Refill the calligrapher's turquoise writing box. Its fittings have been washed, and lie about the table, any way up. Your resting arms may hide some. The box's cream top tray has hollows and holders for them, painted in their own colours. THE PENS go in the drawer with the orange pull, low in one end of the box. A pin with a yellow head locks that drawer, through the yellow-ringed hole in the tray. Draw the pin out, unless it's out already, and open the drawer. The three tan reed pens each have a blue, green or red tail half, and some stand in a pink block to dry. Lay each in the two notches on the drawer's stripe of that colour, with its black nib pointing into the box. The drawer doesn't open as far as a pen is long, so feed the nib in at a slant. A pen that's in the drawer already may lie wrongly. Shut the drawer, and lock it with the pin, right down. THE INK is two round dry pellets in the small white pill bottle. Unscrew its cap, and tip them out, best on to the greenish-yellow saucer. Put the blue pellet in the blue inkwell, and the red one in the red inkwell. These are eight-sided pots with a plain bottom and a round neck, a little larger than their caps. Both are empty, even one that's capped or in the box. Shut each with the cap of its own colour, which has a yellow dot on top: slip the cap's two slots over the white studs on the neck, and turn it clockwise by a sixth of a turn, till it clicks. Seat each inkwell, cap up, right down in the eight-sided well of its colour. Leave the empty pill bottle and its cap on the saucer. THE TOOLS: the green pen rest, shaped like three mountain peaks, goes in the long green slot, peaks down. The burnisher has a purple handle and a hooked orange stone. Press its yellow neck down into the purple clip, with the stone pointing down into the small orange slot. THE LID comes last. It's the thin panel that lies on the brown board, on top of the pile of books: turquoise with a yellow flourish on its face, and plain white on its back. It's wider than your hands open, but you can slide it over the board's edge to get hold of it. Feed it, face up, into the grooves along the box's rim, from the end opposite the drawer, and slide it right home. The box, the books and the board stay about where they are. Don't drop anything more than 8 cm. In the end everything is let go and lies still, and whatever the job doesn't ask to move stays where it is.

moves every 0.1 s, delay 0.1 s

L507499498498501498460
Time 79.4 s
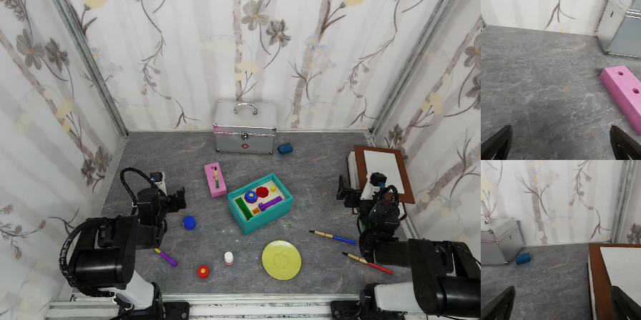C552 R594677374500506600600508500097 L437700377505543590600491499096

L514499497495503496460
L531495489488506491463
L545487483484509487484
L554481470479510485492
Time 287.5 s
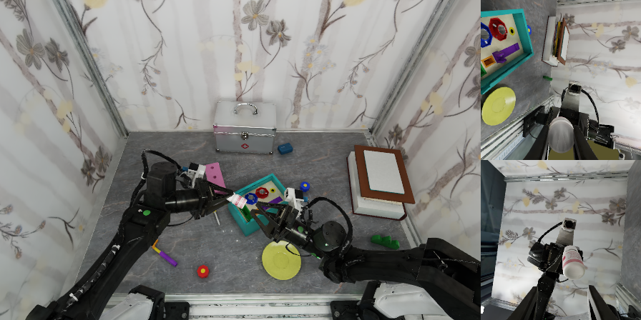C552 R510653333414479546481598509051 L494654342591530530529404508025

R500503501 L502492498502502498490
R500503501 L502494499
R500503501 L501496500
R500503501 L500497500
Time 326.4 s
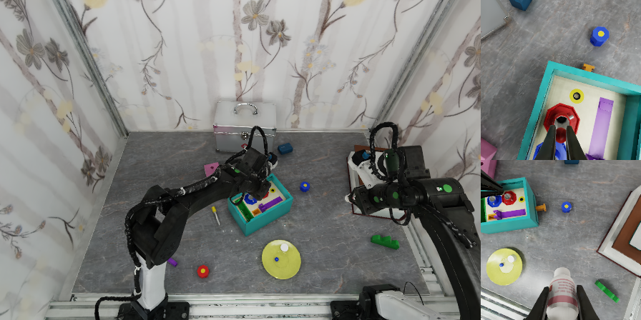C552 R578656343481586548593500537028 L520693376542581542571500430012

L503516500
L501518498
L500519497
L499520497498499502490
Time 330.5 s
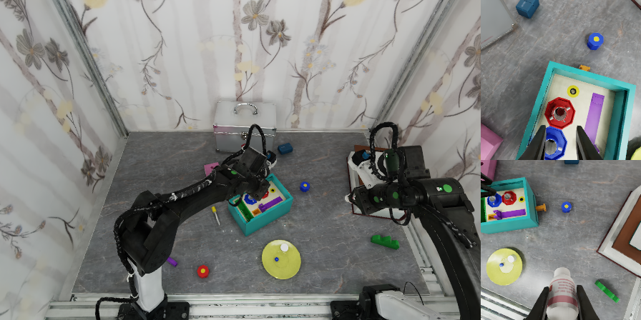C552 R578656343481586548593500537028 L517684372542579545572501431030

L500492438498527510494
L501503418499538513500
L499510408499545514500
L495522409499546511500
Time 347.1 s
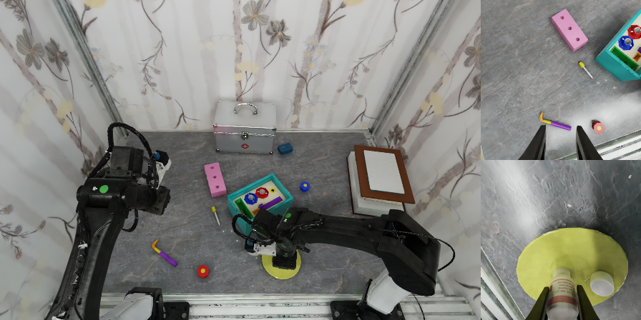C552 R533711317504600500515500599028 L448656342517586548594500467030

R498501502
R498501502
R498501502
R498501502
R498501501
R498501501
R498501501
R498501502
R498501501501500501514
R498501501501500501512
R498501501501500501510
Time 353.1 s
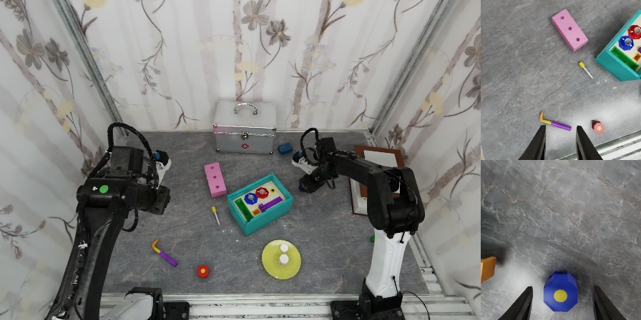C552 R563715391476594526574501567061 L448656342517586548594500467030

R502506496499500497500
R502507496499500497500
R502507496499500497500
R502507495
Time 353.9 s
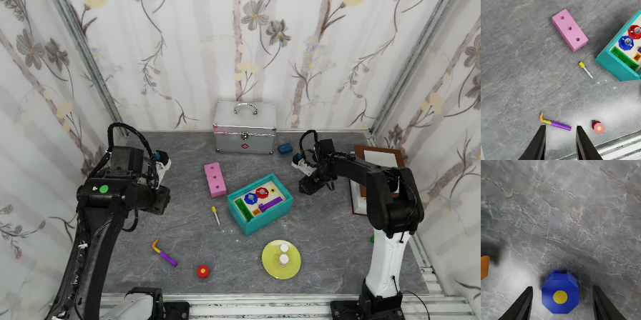C552 R564716390479594525575499567061 L448656342517586548594500467030

R500499500500500500460
R500499500500500500460
R500499500500500500460
R499499500500500500466
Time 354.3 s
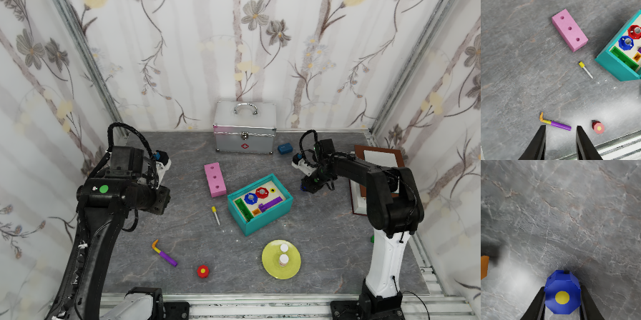C552 R564716390479594525575499566034 L448656342517586548594500467030

R499499500500500500466
R500499500500500500466
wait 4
R500496500
R499493501
R498483501
R497472502
R489452505
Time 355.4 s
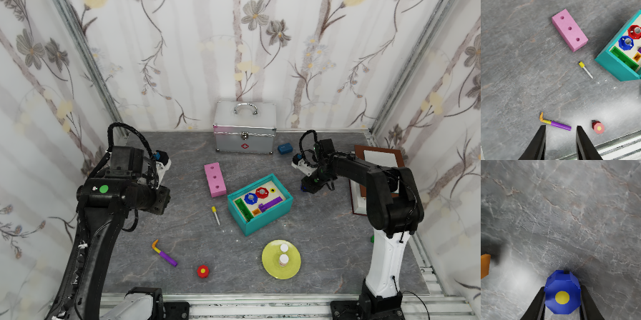C552 R563715389479595523575500567034 L448656342517586548594500467030

R482435506
R471419502
R465411495501500501490
R456420483
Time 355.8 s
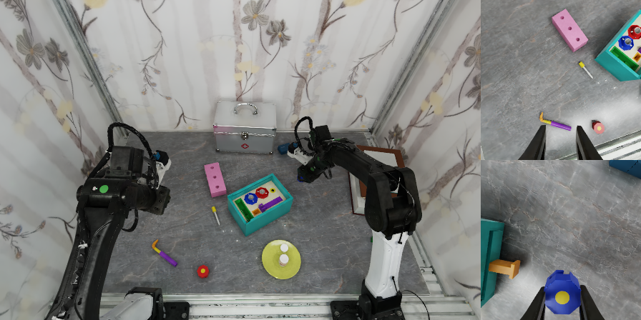C552 R555697393478594525573498568034 L448656342517586548594500467030

R451435473497500500490
R443464461495501499490
R436484457495502499490
R433499455496503499490
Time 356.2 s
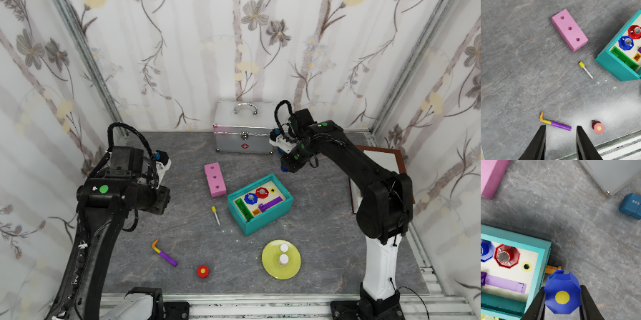C552 R534683385477595523570500571034 L448656342517586548594500467030

R433503457498503500490
R445511465500505500490
R456519472501506500490
R475526486501506500490
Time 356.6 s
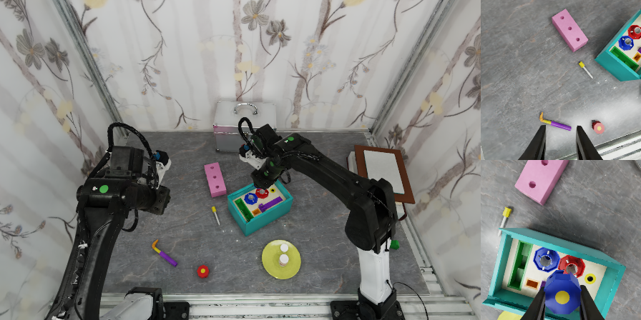C552 R512686369477595520568501574034 L448656342517586548594500467030

R487526497502506501490
R495520506503505502490
R498515509503504502490
R498506510503503502490
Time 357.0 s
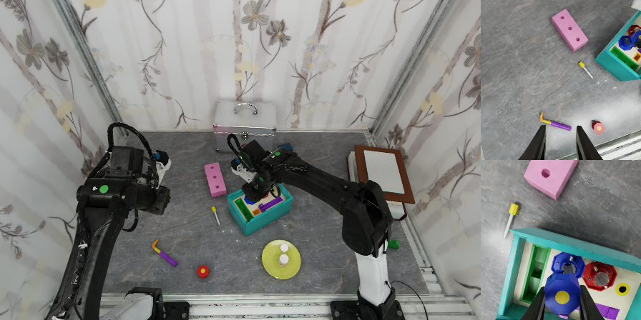C552 R509693366478596520570501572034 L448656342517586548594500467030

R498502509503503502490
R499501507502502501490
R500502506
R502502506
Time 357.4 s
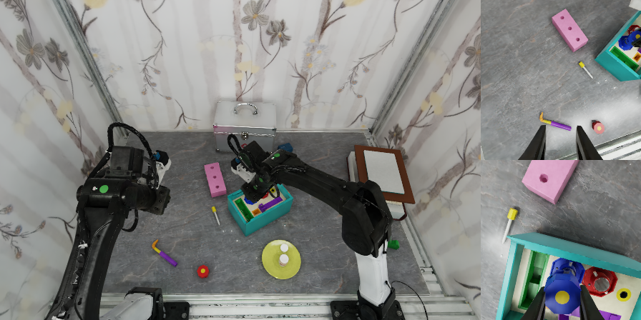C552 R508693367477595521570501571034 L448656342517586548594500467030

R502502505
R501502504
R501502503
R501502502
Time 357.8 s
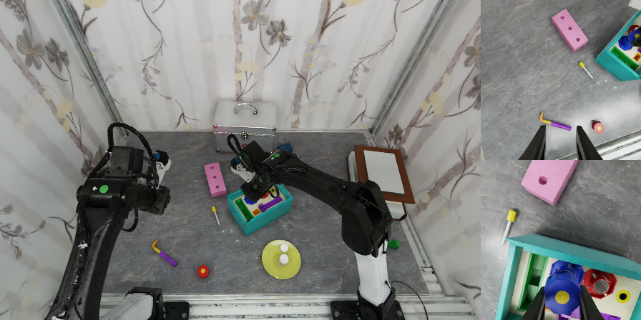C552 R508694368477595522571501571034 L448656342517586548594500467030

R502501501
hold
hold
hold
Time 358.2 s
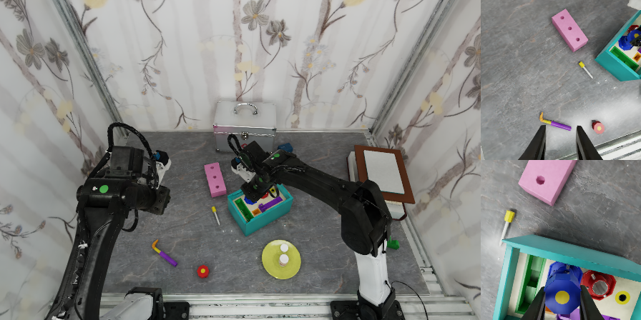C552 R509694368477595522571500570034 L448656342517586548594500467030

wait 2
R502500500502500501490
R504501501505499503490
R504502501505499503490
R500494504505499504490
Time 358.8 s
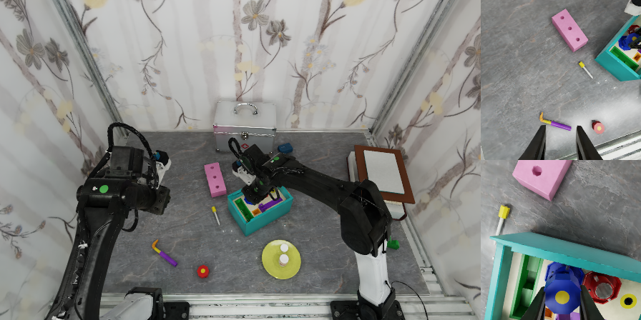C552 R510697367477595523571500570034 L448656342517586548594500467030

R498493504504499502490
R499493503503499502490
R499493502502498501490
R499493501
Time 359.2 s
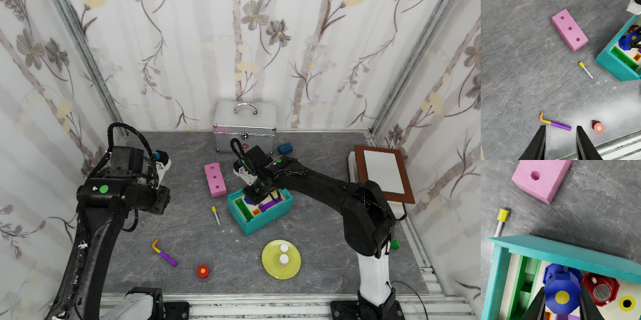C552 R510698368476594525572500570034 L448656342517586548594500467030

R499492501
R499492501
R499492501
R499492500
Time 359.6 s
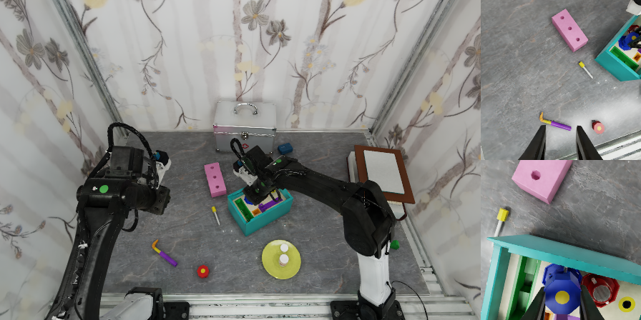C552 R510698368476594525571499571034 L448656342517586548594500467030

R499492501
R499493501
R499492501
R499493501
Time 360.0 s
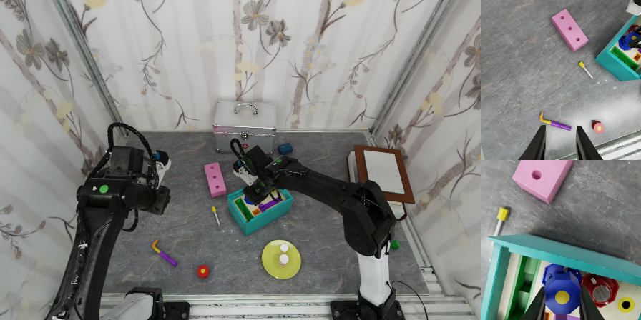C552 R510698368476594525570499571034 L448656342517586548594500467030

R499493501
R499495501
R499498500
hold
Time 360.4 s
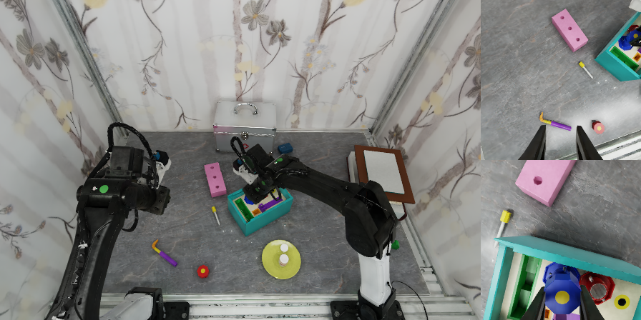C552 R509696369475593526570499571034 L448656342517586548594500467030

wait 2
R500504499
R500507498
R500508498
R500510498
R500512498
R500513498
R499511498
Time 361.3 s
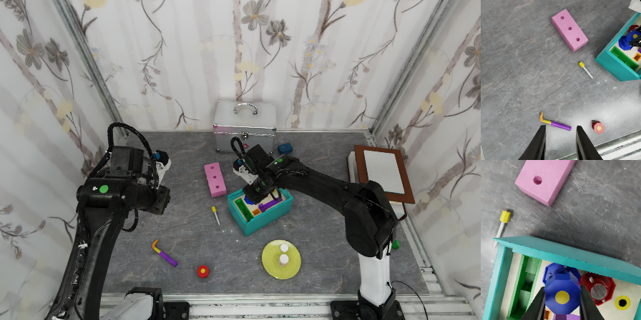C552 R510696368475593526570499571034 L448656342517586548594500467030

R499510499
R499509499
R500510499
R499510499
R499509499
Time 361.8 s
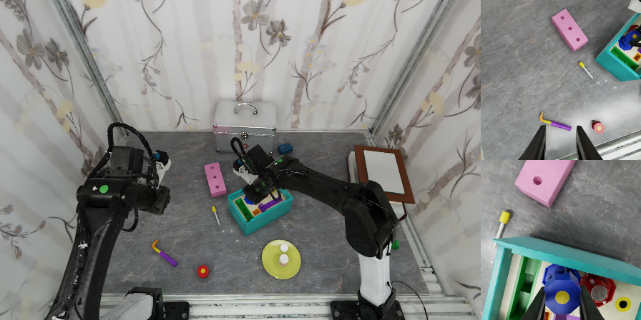C552 R509697369475593526570499571034 L448656342517586548594500467030

R500509498
R501509498
R501508499
R500505500
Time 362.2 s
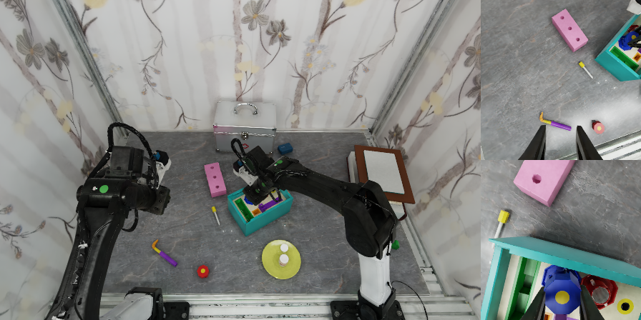C552 R510698368475593526570499571034 L448656342517586548594500467030

R500504500
R500504500
R500504500
R500504500
R500504500
R500503500
R500503500
hold
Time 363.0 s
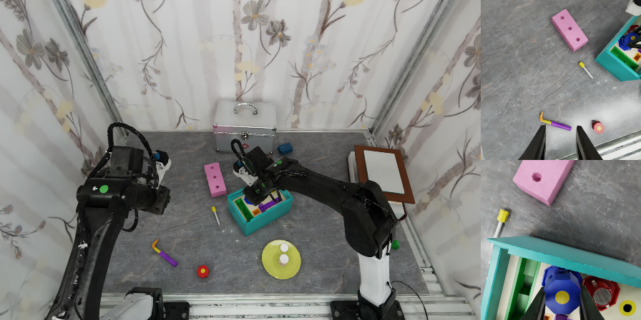C552 R509699368475594525570499571034 L448656342517586548594500467030

hold
R500497500
R500497500
R500498500
R500498500
R500498500
R500498500
R500498500
R501501500
R501504499
R501505499
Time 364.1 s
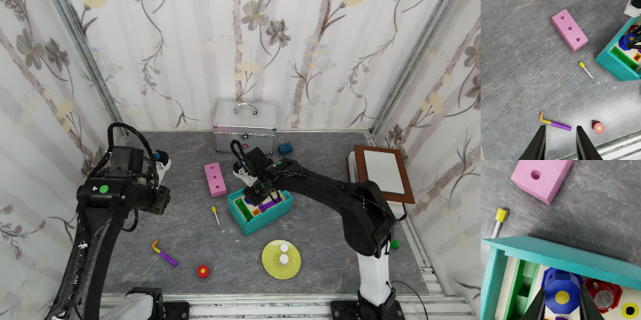C552 R510700368475594525570499571034 L448656342517586548594500467030

R500504500
R500502501
R500502500
R500502500
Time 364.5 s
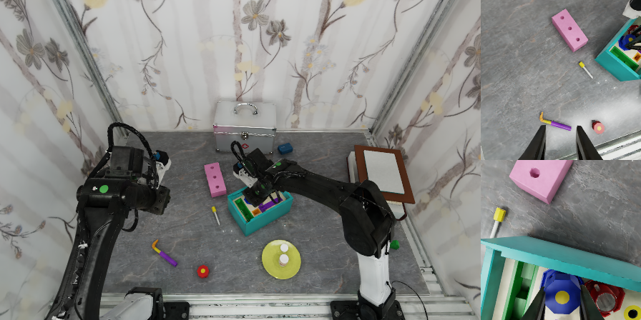C552 R509701368475593526570499571034 L448656342517586548594500467030

R500502500
R500502500
hold
hold
R500502500
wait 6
R501502500500512499490
R502503500500524498490
R503502500501534498490
R503503500500539498490
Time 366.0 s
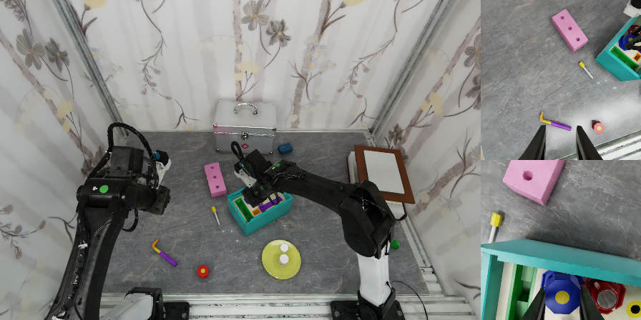C552 R509701368481593531583499556034 L448656342517586548594500467030

R502502500500541499490
R500502501499542500490
R500502501499531500490
R501502501499521500490
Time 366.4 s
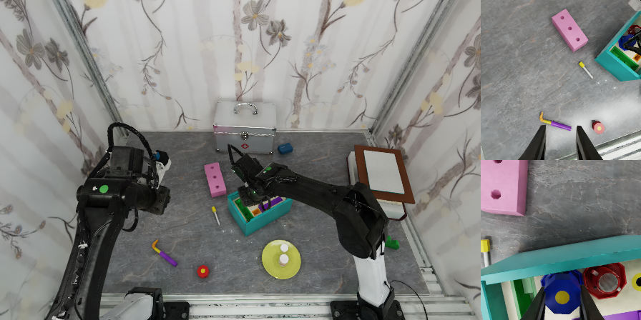C552 R509701368491593535596499528034 L448656342517586548594500467030

R501502501500512500514
R501501501500508499508
R501501501500505498507
R500499500500503498500
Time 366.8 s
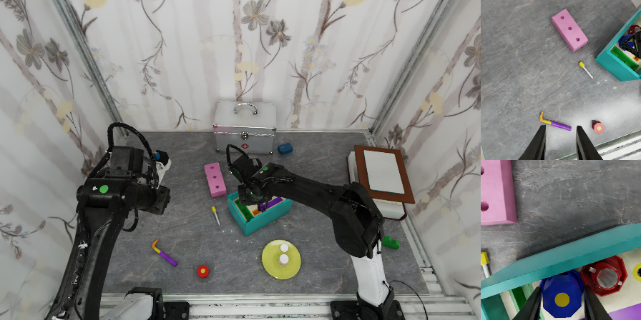C552 R509702369494593536598500518042 L448656342517586548594500467030

R500497500
R501497499
R501497499
R498490500500499501500
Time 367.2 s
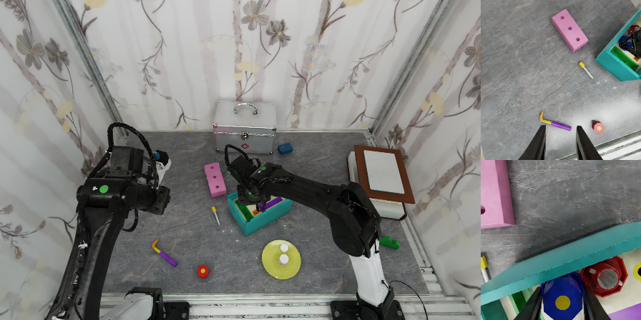C552 R509701369495593536599499517042 L448656342517586548594500467030

R494484501501498503500
R496483500500485502500
R500486498500471501500
R502488497499456501500
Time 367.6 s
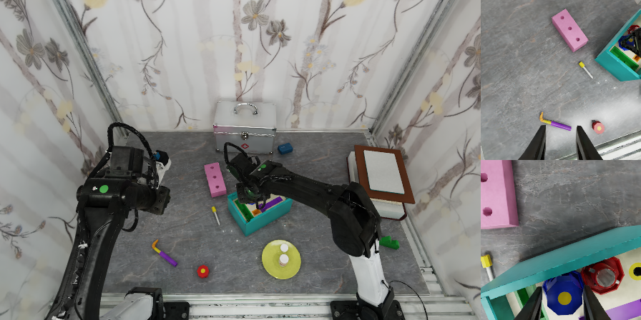C552 R508700369493593535597498525042 L448656342517586548594500467030

R503487496499445502500
R500485501501443504500
R495486502503443505500
R495487500503459505500
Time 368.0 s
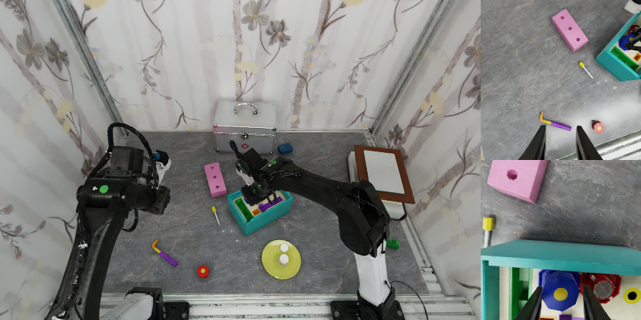C552 R510700369480595524574499567042 L448656342517586548594500467030

R495488498503473504500
R497488498503485504500
R497489499502491504500
R498489499501494505500
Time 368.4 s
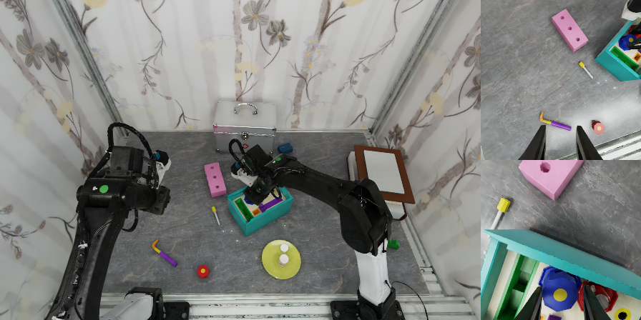C552 R510700369476595521560497580042 L448656342517586548594500467030

R498489499501496505500
R498489499501497505500
R498490500501499504500
R498494500
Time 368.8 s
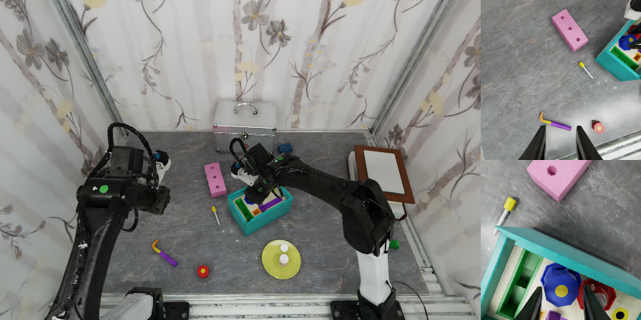C552 R510697368472594521557499582042 L448656342517586548594500467030

hold
R500502500
R501502500
R501502500
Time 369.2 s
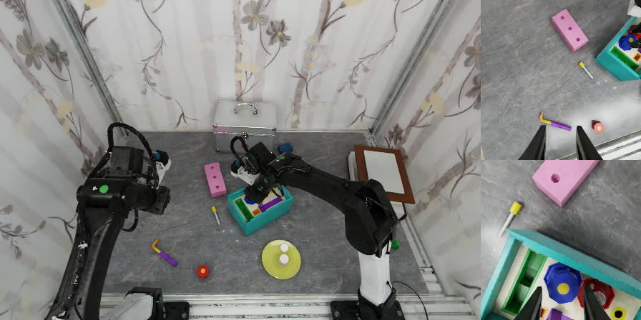C552 R509696368470593521557500582042 L448656342517586548594500467030

R501502500
R501502500
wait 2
R499503501500501499510
R497506502500501498510
R498511501499501497506
R500516501499501497500
